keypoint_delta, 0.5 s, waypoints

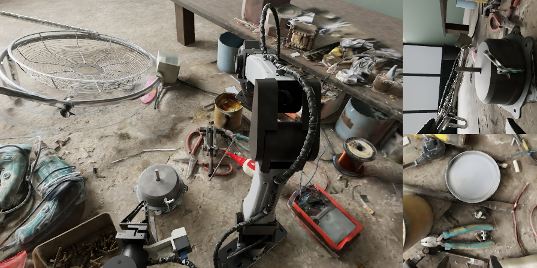R 177 548 586, 31 90 30, 69 1 -72, 35. L -128 572 263, 9 13 99, 11 98 -14, 63. Camera 702, 0 74 67, 100 0 0

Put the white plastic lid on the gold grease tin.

R517515523532498481506497475 L499512498494512492504521501
